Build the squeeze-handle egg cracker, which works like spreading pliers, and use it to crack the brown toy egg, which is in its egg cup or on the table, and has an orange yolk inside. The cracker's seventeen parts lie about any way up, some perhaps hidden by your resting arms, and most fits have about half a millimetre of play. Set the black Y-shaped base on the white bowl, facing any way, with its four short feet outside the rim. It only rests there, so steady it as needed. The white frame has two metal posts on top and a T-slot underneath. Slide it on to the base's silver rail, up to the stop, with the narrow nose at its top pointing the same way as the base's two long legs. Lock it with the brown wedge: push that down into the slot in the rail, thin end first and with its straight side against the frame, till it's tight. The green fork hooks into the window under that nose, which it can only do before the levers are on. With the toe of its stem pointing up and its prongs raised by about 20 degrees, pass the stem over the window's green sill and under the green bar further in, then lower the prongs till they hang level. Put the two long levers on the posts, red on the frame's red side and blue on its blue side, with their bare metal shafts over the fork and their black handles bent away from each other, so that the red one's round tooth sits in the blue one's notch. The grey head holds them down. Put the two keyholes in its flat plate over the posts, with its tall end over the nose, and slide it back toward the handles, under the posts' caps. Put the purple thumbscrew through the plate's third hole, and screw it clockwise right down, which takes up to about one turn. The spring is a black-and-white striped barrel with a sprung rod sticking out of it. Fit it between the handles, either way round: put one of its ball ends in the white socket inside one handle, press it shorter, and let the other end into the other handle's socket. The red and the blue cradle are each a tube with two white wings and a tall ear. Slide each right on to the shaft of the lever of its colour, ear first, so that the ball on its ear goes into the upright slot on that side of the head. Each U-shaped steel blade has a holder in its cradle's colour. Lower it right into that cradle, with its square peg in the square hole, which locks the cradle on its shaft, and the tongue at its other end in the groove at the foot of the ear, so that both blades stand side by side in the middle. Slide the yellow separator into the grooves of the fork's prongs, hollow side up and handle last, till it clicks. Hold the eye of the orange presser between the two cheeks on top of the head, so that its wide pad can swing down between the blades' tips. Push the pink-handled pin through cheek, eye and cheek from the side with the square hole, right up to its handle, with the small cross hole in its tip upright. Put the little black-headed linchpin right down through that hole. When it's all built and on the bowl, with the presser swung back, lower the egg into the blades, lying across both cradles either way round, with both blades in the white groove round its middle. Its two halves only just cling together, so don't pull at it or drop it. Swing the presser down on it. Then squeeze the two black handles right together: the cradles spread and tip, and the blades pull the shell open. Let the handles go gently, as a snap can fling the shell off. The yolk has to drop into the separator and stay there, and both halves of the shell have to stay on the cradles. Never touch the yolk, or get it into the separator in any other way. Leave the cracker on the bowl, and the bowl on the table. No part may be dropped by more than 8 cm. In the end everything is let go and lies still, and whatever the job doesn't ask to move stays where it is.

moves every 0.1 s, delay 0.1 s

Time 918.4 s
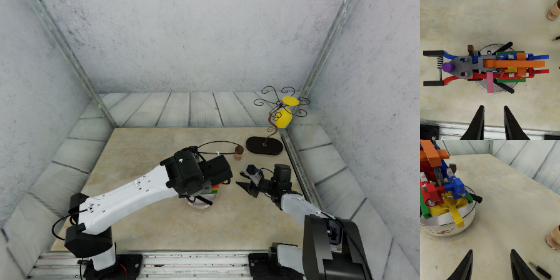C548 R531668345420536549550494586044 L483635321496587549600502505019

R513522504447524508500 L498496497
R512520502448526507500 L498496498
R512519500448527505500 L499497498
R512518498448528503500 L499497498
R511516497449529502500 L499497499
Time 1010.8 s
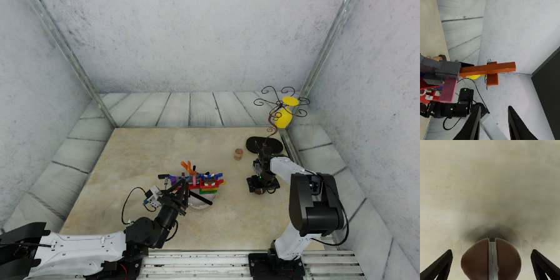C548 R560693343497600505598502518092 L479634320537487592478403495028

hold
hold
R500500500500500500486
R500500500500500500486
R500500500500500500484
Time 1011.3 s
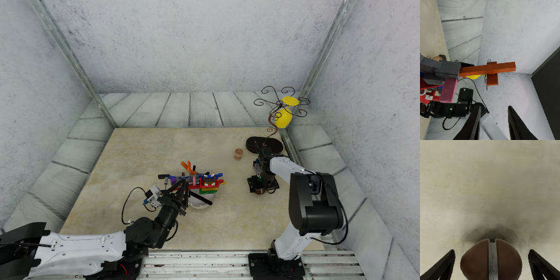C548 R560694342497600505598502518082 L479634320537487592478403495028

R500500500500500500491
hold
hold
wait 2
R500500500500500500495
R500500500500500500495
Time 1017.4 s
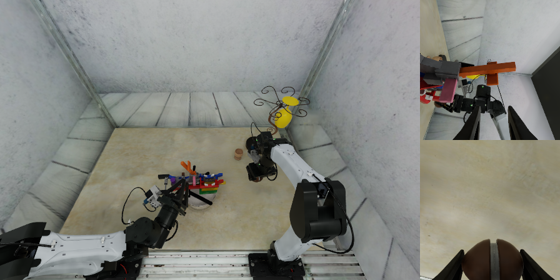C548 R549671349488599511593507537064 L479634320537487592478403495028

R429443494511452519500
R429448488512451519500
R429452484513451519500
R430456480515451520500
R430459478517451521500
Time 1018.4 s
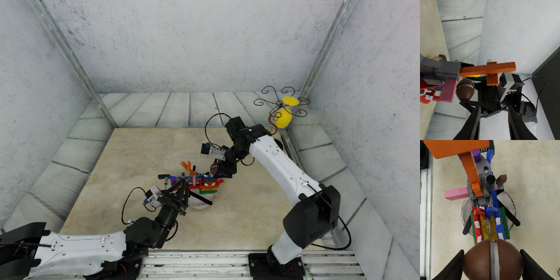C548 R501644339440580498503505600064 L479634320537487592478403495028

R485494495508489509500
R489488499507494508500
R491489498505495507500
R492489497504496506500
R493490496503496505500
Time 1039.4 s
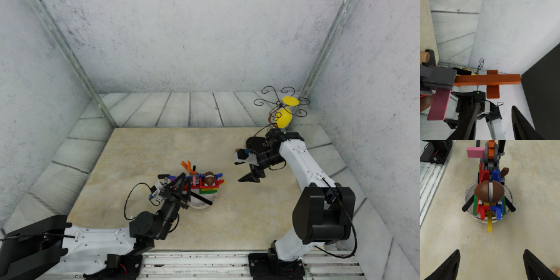C548 R526647339421561496491494599074 L479634325538479590464407494036

R499501498
R499501498
R499501498
R500501498 L502499504
R500501498 L504498508
R500501498 L505498511
R499501498 L505500510500500501500
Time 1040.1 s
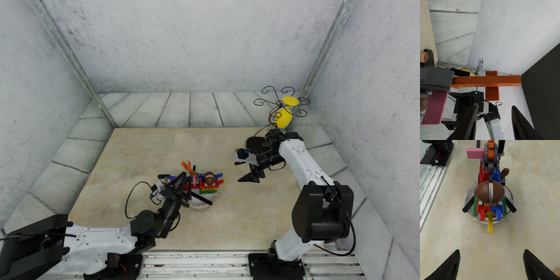C548 R526647339420560495491495599074 L480633327537479590464407493036

R499501498 L505501508
R500501498 L504501507
R500502498 L504500508
R500502498 L503500508
R499502498 L503501505
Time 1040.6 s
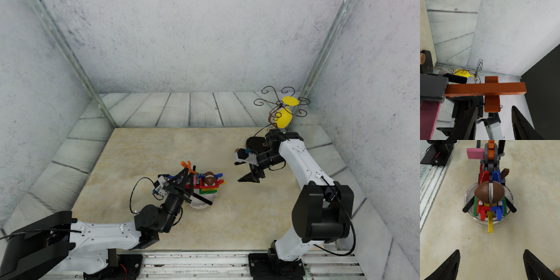C548 R526647339420560495491495599074 L482633330537479590464407493036

R499501498 L501502502
R499501498 L500502501
R499502498 L500502501
R499502498 L500502501
R500502498
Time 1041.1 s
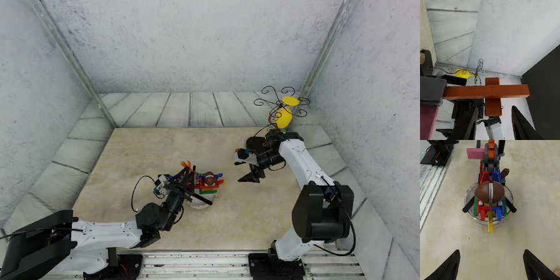C548 R526647339420560495491495599074 L483633331538479590464407493036

R499502498
R499502498
R499501498
R500502498
R500502498
R499502498
R499502498
R499502498
R500502498
R499502498
R500502498
R500502498
R500502498
R499502498
R500502498
R500501499
hold
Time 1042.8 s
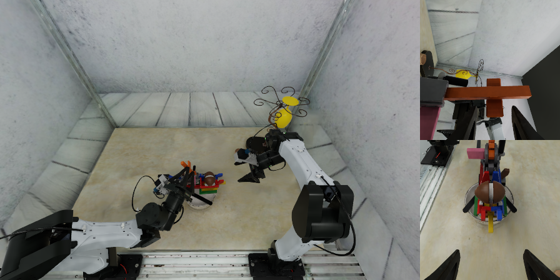C548 R525647339420560495491496599074 L482633331538479590465407493036

hold
L500500500500499500495
L500500500500499500495
L499500500500499500495
L499498499500500500495
L499498499500500500495
L499498499500499500495
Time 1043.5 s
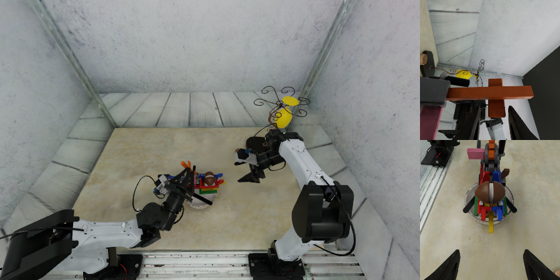C548 R525647339420560495491496599074 L483634331538480590465406494028

L499497499500499499495
L498498499500500499495
L498499499500499500495
L498499499500499500495
L498500499500499500495
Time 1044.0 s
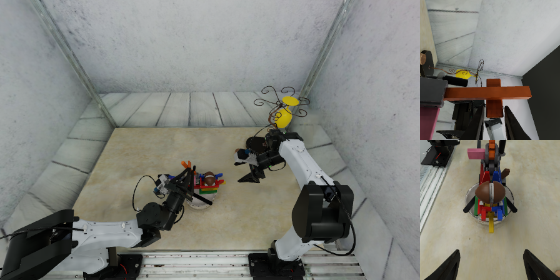C548 R525647339420560495491496599074 L483633331538479590465407493020

L498501499500499501495
L498501499499499501495
L498501499499499501495
L498501499499499501509
L498501499
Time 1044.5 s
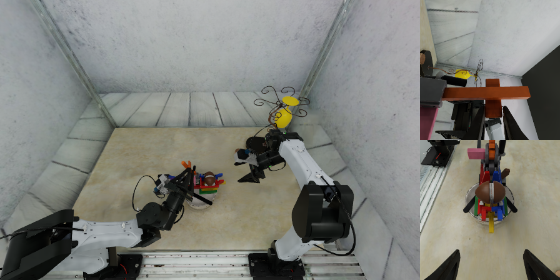C548 R525647339420560495491496599074 L483633331537479590464407493017

L498502499
L498501499
L498502500
L498502500
L498501500
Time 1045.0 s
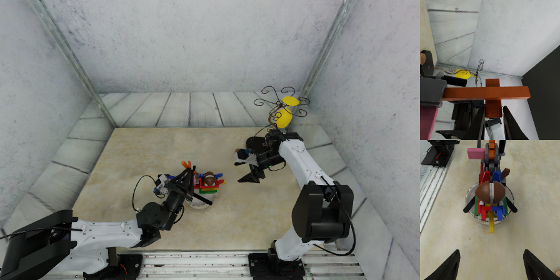C548 R525647339420560495491496599074 L483633331538480590465407494018

L498501499
L498501499
L498501499
L498502500
L504501501499499508500
L509500501498500516500
L513501501498500523500
L515502501498500527500
L515504501499500528500
L515505501499500529500
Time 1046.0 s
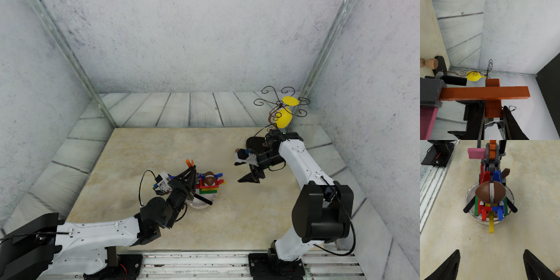C548 R525647339420560495491496599074 L486633332540490591483401496018

L514506500499500529500
L514507500498500529500
L513508500498500529500
L513509500498500529500
L513511499498500529500
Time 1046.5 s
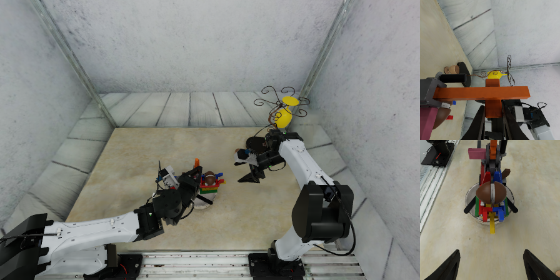C548 R525647339420560495491496599074 L491634333541506591517401499018

L513512500499500530500
L511512500499500530500
L511513500499500529500
L510514499499500529500
L509515499499500529500
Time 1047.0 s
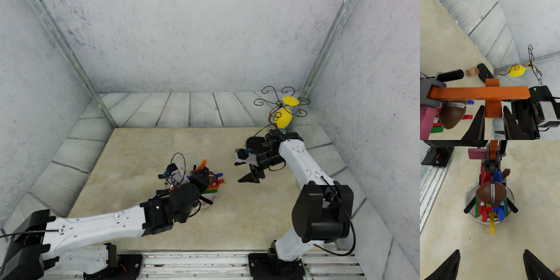C548 R525647339420560495491496599074 L495637333537523590549413502018

L508515499499500529500
L507516499499500529500
L506517499499500529500
L505517499499500529500
L504517499498500530500
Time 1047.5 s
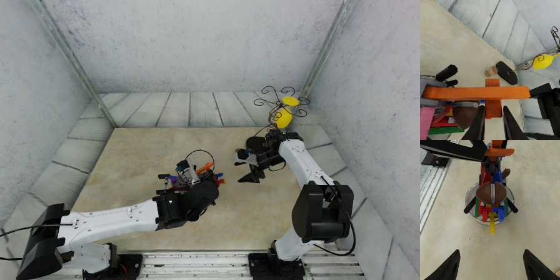C548 R525647339420560495491496599074 L497641333527536589575434504018

L504518499498500530500
L502518499499501530500
L501518499499501529500
L500518499499501529500
L499517499499500527500
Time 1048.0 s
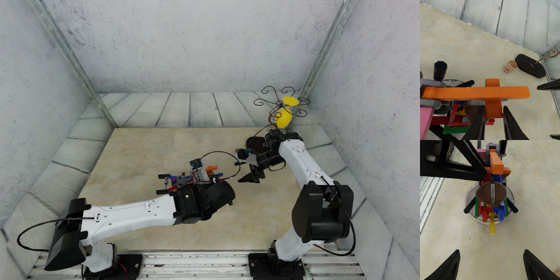C548 R525647339420560495491496599074 L498646333513546588592462506018

L498514499500500523500
L498513499500500520500
L497513499500500520500
L497513499500500520500
L497513499500500521500
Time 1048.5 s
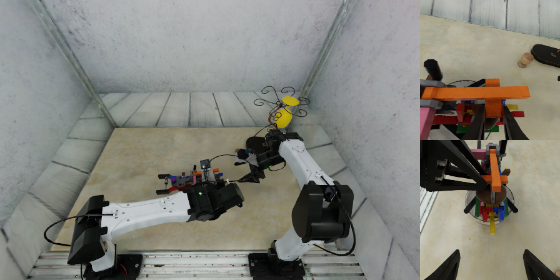C548 R525647339420560495491496599074 L498649333502550586599485506018

L497511499501500516500
L497508499502501512500
L498506499502501508500
L498505499502500506500
L498505499502500506500
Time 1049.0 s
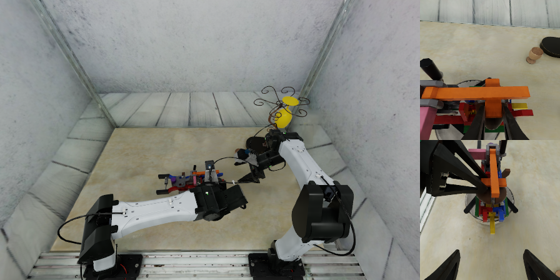C548 R525647339420560495491496599074 L498651333497551586600496506018

L499505500502500506500
L499505500502500505500
L499505500502500505500
L499505500502500505500
L499505500502500505500
L499505500502500505500
L499504500502500505500
L499503500502500504500
L499502500
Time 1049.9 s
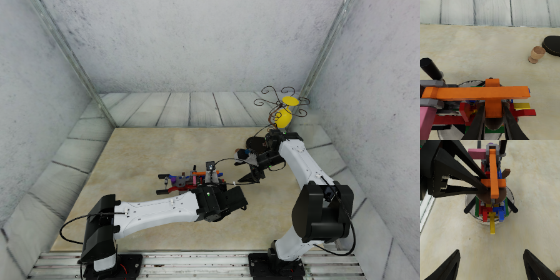C548 R525647339420560495491496599074 L497652333495550587600500506018

hold
hold
hold
hold
hold
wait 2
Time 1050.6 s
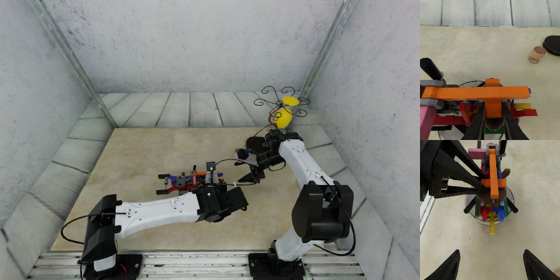C548 R525647339420560495491496599074 L497652333495549587600501506018

L500501500500500500514
L500502500500500500510
hold
hold
hold
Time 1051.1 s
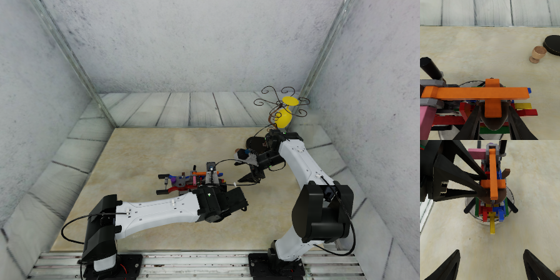C548 R525647339420560495491496599074 L497652333495549587600501506028

hold
hold
hold
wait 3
L501489489
L501480479
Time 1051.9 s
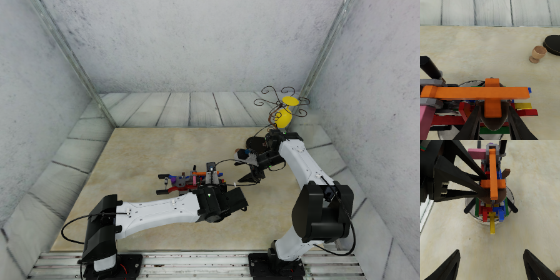C548 R525647339420560495491496599074 L497652333495549587600501506028

L500469473500500500540
L497462473500499499540
L479457490498502513540
L462453506496507528530
L444453519491512540520
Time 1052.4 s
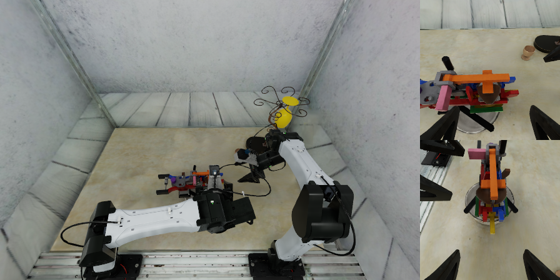C548 R525647339420560495491496599074 L499642324497550587600505501085

L429451528486515546506
L419453526479518544500
L416460519472520541500
L418476507464524536500
L422490499459526531500
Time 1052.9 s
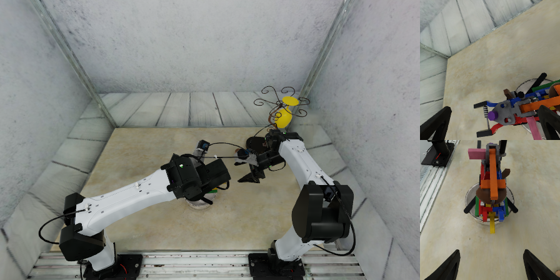C548 R525647339420560495491496599074 L472626337479559578583554482097

L430506489455530523500
L438513481452533515500
L452522474453537503500
L463528469453539495500
L481533469458542484500
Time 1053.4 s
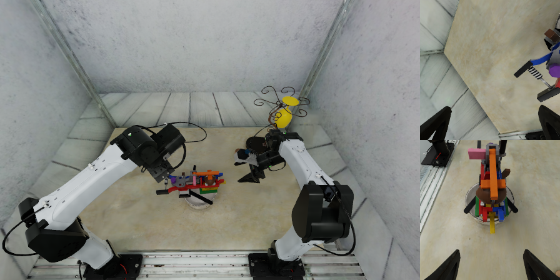C548 R525647339420560495491496599074 L443628340476586545555550433097

L496533471464544475500
L512532477473545465500
L523527485482545458500
L532523492492537460500
L536520498499529465500
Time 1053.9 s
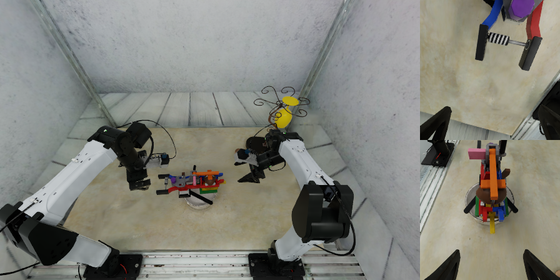C548 R525647339420560495491496599074 L433646335509600504526502403097

L533506500504519474500
L526493501506512480500
L520484502506506485500
L515484499504503488500
L512485496502502490500
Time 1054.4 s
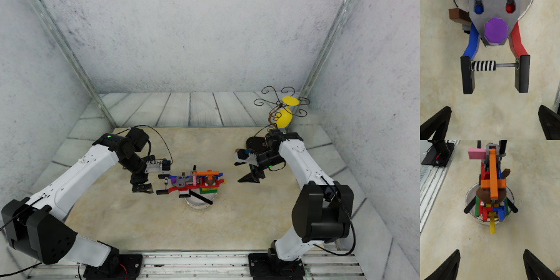C548 R525647339420560495491496599074 L439654337527596499506498400097

L511485495502501490500
L510486495502501491500
L510486495501501491500
L510486495501501491500
L510486494501500491500
L510486495501500491500
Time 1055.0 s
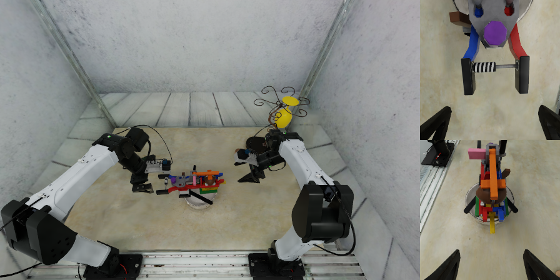C548 R525647339420560495491496599074 L439654337528596500505498400097

L510486494501500491500
L510486494501500491500
L510486494501500491500
L510486494501500491500
L510486495501500491500
L509488495501500492500
L507492496500500494500
L505496498499500495500
L505496498499500496500
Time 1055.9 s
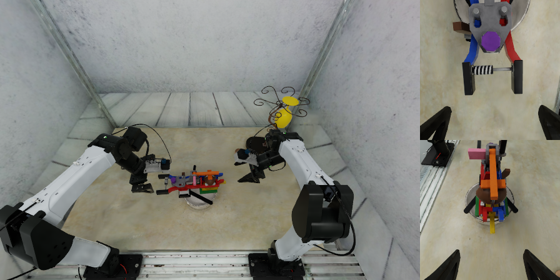C548 R525647339420560495491496599074 L440651336532595501505500400097

L505497498499500496500
L504497498499500496500
L504497498499500496500
L504497498499500496500
L504497498499500496500
L506502499499500496500
L507507500499500497500
L506510501
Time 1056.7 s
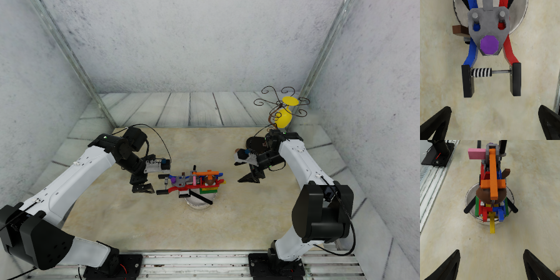C548 R525647339420560495491496599074 L441652335534594501504499400097

L506507502
L506506503
L506506503
L506508502
L507509502
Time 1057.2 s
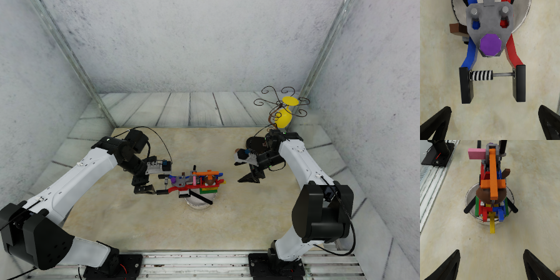C548 R525647339420560495491496599074 L441655336534594501505499400097

L507509502
L506506502
L505504502
L505502501
L505502500
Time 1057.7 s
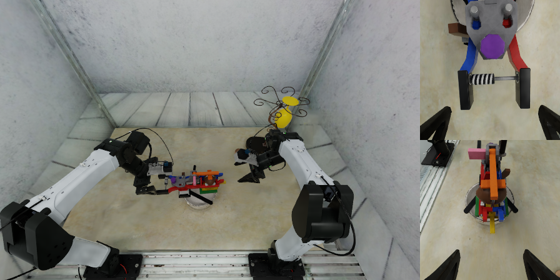C548 R525647339420560495491496599074 L442657336534594501505500400097

L504503500
L504503500
L504503499
L504502499
L504502499
L504502499
L504502499
L504502499
L504502499
L504502499
L503502500
L502502500
L501502500
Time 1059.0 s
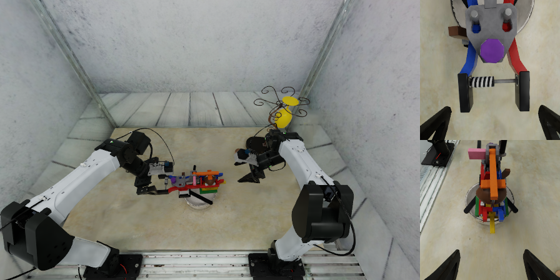C548 R525647339420560495491496599074 L443657336535594501505500400097

L501502500
L501502500
L501502501
L501502501
L500502501
L500502501
L500502501
L500502501
L502507501
L504511501
L505513501
L505512501
L503508503
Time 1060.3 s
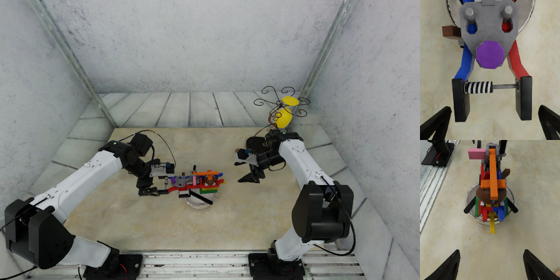C548 R525647339420560495491496599074 L444660336535594500505498400097

L503507503
L503507503
L503509502
L503508501
L502505501
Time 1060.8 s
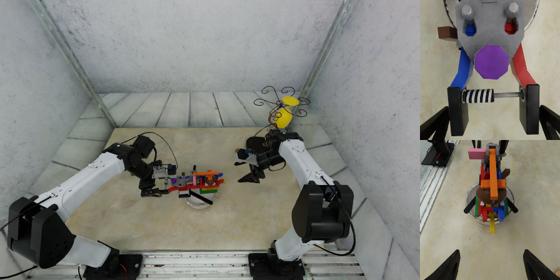C548 R525647339420560495491496599074 L445663336535594500505499400097

L501502502
L500501502
hold
hold
hold
L499501501500500500489
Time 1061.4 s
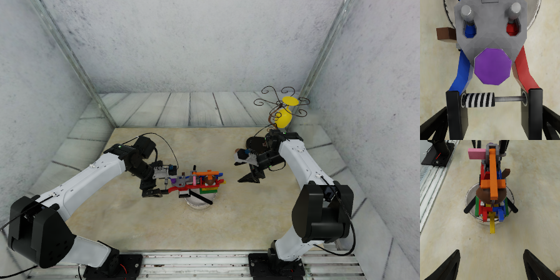C548 R525647339420560495491496599074 L446663336535593501505499400097

L499501501500500500489
L499500500500500500493
hold
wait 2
L499500500500500500493
L499500500500500500493
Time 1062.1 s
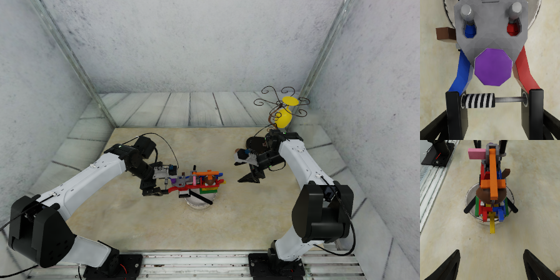C548 R525647339420560495491496599074 L446664336535594500505499400084

hold
hold
hold
hold
L501500500500500500492
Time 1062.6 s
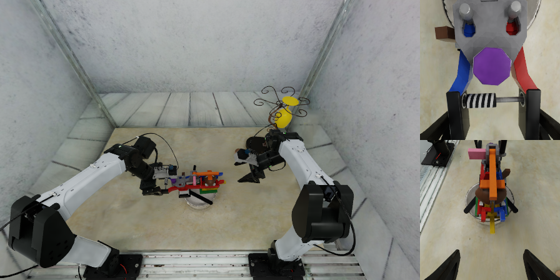C548 R525647339420560495491496599074 L446664336535594500505498400080

L501500500500500500492
L500500501500500500495
hold
hold
hold
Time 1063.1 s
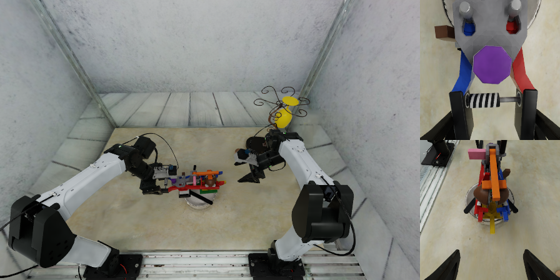C548 R525647339420560495491496599074 L446664336535594500505498400073

L501500500500500500491
L501500500500500500491
L501500501500500500494
hold
hold
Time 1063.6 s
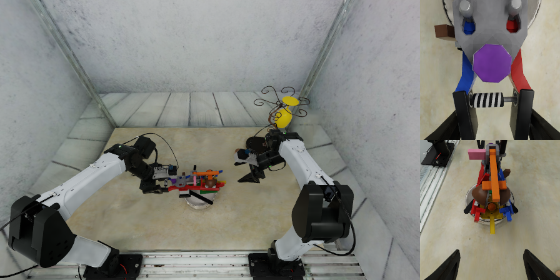C548 R525647339420560495491496599074 L446664336535594500505498400065

hold
L500500501500500500490
L500500501500500500490
L500499501501500500494
hold
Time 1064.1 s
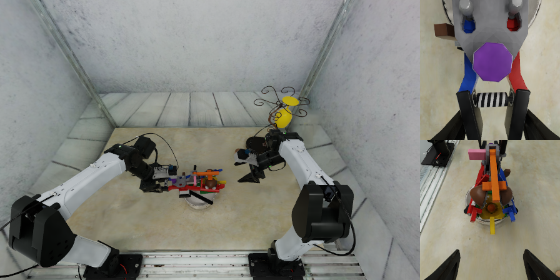C548 R525647339420560495491496599074 L445664336535594500505498400057

hold
hold
L501499501501500500488
L501499501501500500488
L501499501501500500491
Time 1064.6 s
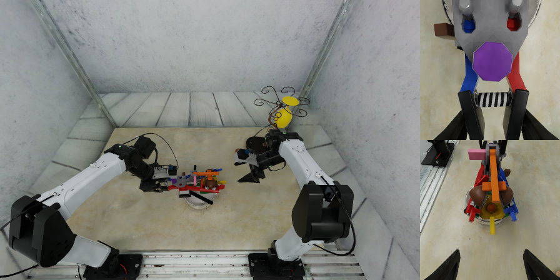C548 R525647339420560495491496599074 L445664336535594500505498400053

L501499501501500500492
L501499501501500500492
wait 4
L501499501501500500514
hold
L500499501500500500496
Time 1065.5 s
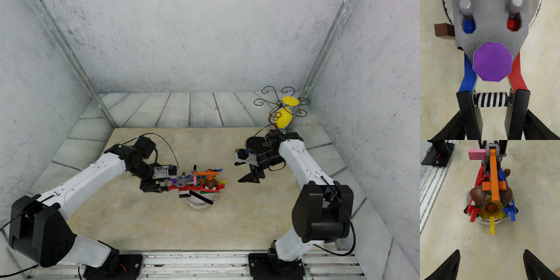C548 R525647339420560495491496599074 L446664336535594500505498400061

L500499500500500500487
L500499500500500500492
hold
hold
hold
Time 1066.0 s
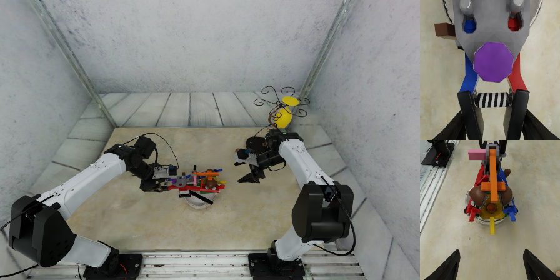C548 R525647339420560495491496599074 L445664336535594501505499400055

L500499500500500499504
hold
hold
hold
hold
hold
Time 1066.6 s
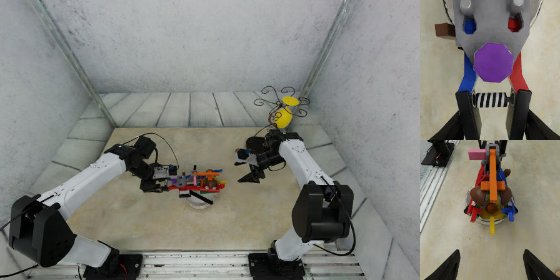C548 R525647339420560495491496599074 L446664337535594501505499400059

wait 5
L501499499500500499509
L501499499500500499509
L501500499500500500505
hold
hold
